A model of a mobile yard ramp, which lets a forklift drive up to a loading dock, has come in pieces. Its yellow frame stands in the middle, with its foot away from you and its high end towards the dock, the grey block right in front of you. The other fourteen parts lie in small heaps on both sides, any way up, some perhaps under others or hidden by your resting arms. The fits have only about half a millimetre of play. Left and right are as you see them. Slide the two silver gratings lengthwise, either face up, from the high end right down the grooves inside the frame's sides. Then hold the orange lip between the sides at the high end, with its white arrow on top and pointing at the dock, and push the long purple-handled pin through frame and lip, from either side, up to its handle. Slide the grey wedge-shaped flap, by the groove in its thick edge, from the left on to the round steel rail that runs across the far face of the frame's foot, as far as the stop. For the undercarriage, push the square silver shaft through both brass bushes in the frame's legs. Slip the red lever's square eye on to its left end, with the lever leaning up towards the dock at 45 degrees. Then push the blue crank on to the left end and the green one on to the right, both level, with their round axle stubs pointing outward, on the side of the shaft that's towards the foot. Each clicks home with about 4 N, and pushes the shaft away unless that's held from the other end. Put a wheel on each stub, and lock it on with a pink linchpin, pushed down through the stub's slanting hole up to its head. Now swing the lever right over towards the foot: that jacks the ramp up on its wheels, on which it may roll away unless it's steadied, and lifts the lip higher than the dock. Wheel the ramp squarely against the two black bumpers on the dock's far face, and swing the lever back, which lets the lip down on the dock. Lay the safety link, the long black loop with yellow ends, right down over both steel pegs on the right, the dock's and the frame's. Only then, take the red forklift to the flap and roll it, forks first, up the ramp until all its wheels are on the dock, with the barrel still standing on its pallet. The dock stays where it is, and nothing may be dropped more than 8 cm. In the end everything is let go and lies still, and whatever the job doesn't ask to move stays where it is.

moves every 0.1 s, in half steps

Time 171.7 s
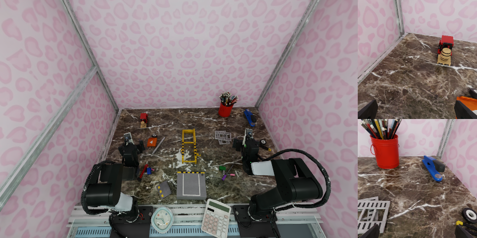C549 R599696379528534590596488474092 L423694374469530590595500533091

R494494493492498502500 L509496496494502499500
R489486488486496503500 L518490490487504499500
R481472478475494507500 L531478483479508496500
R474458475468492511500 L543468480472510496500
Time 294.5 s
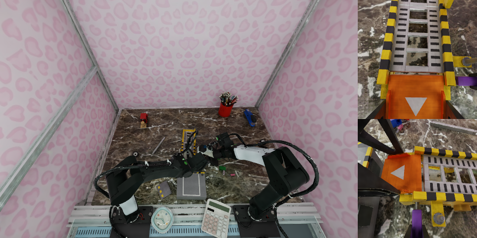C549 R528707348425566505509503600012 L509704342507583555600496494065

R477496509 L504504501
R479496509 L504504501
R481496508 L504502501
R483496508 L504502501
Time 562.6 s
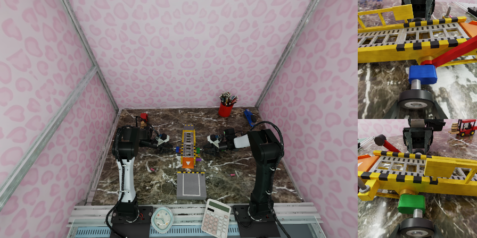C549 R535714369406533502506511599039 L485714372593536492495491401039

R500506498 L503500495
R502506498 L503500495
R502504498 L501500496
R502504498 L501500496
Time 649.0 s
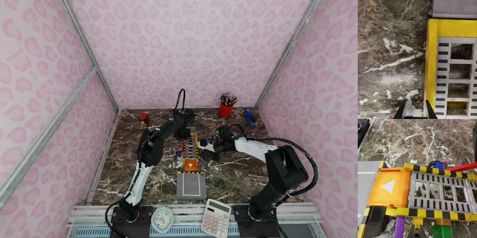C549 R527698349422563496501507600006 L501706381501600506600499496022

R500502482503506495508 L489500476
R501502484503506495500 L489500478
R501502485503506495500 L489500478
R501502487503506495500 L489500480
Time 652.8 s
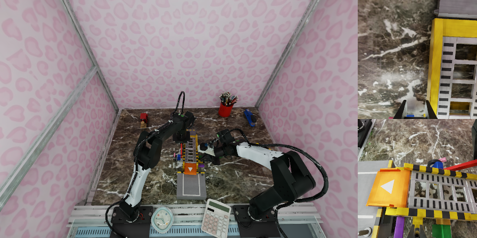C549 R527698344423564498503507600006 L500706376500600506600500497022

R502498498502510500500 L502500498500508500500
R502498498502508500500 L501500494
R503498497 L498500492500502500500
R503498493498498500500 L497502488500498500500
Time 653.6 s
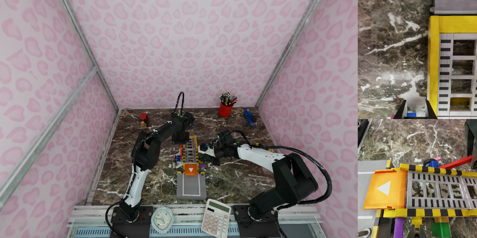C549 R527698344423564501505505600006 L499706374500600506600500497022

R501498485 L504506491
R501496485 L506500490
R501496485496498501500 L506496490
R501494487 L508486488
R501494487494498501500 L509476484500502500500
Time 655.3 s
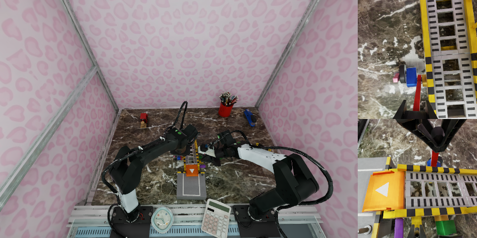C549 R528698343425566501506504600006 L499694353501595530600501492022

R495502487501496506500 L514476517576488492500
R493502487501496506500 L513476514576488490500
R493504487503496505500 L513474512577488487500
R493504487503496505500 L512472510577488487500
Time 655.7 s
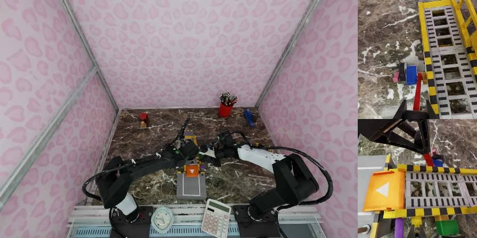C549 R528700343425566502505503600006 L498696347502584555600503491022

R495504489503498505500 L514474507577488487500
R494504489505498505500 L513474505579486485500
R494502489505498505500 L513472503578486483500
R494502489505498505500 L513470503580486481500
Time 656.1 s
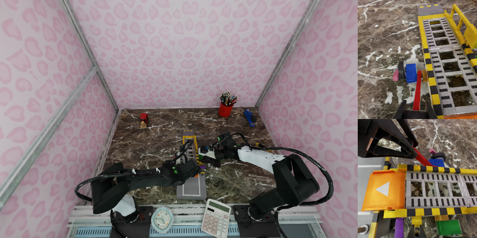C549 R528700343425566503505501600006 L498699342503565576599506491022

R494502491 L513464512563486480500
R494502491 L513462512557486479500
R494502489 L514462509555486480500
R494502489 L513464505557486481500
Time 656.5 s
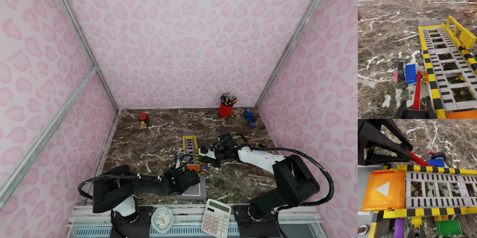C549 R528700343424565504505500600006 L498700341505551586600505492022

R494502489 L511466504548488484500
R494502491 L508470500536488486500
R494502491 L507474496528490486500
R496502491 L507476496524490489500
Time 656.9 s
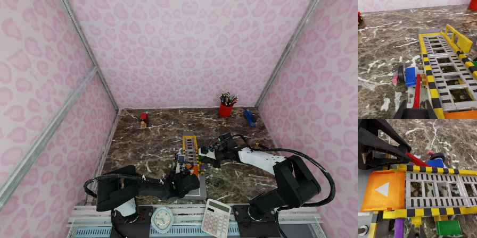C549 R528700343424565505506499600006 L498700340504543590600505493022

R496502491 L507478494522490487500
R498502492 L508482492520492488500
R499502494 L508482492520492488500
R499502494 L509482494518494488500
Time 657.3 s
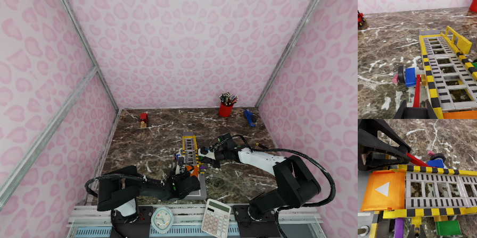C549 R528700342424564505505498600006 L498700339503541591600504495022

R501502494 L509482496518494488500
R501502496 L509482496516494488500
R501502496 L510482498516494488500
R501502496 L510482498516494490500
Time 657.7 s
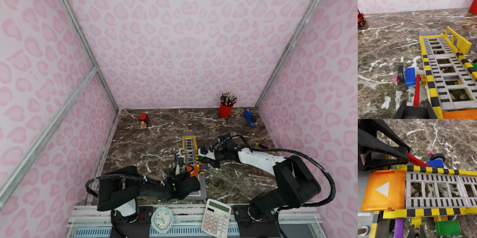C549 R528700342424564505505498600006 L498700339503541591600504495022

R501502496 L510482498516496490500
R501502496 L510482498516496490500
R501502496 L510482498516494490500
R501502496 L510484498516494490500
R501502496 L510484500516494488500
R501502496 L510484500514496491500
R501502496 L510484500514496491500
R501500496 L506490501509498494500
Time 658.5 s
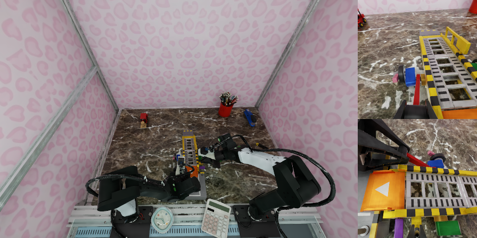C549 R528700342424564505505498600006 L498700339503540592600504495022

R502500498498502500500 L500494502503500497500
R502498498 L497498505500502500500
R501498496500504500500 L499498504
R503498495500506500500 L501498504500506498500
R505498493500508500500 L503498503502506498500
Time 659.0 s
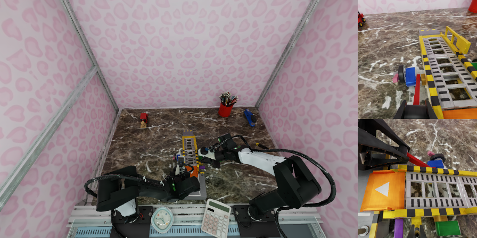C549 R528700342423564506505498600006 L498700339504541591600504494022

R504498491498510500500 L503500503502508500500
R506498489498512498500 L505500505502510500500
R508498488497514497500 L505498505502510500500
R506500490497512497500 L505498505502508498500
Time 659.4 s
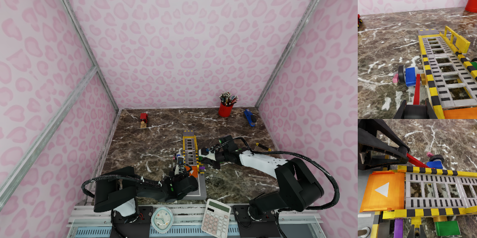C549 R528700342423563509508497600006 L498700339507541591599504491022

R506500490497510497500 L505500505502506500500
R506498490495508495500 L507500505
R506500490495506495500 L507500503
R507500492495504495500 L507500503
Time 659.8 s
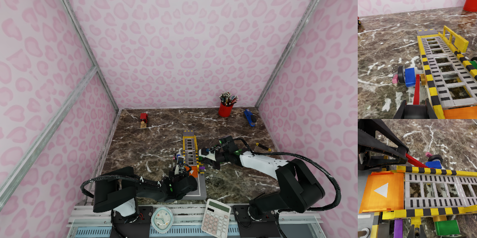C549 R528700342423563510510496599006 L498700339508541591599505489022

R505500495495502495500 L506500501501500496500
R505498497 L506500501
R505498497 L506500501
R505498497 L506500501
R505498497 L506500501
R505498497 L506500501
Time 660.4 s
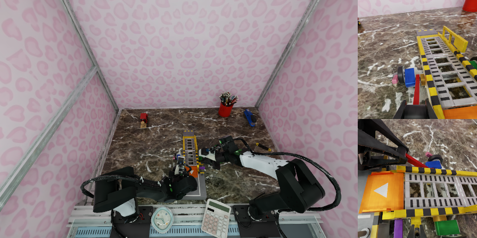C549 R528700342423563510510497599006 L498700339508540591599505488022

R505498497 L506500501
R505498497 L506500501
R505498497 L504500499
R505498497
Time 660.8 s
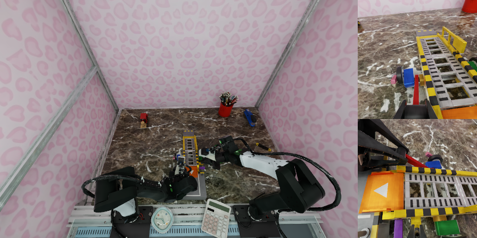C549 R528700342423563510510497599006 L498700339509540591599505489022

R505498497
R505498497
R505498497
R505498497
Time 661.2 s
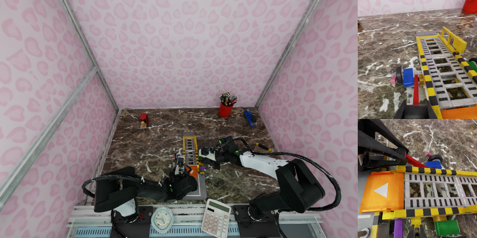C549 R528700342423563510510497599006 L498700339509540591599504489022

R502500498498502498500
R500504500500500500500 L500502500
R500506498 L500502498
R501510496 L500504498
R501512496 L500504498
R501516494 L500506498
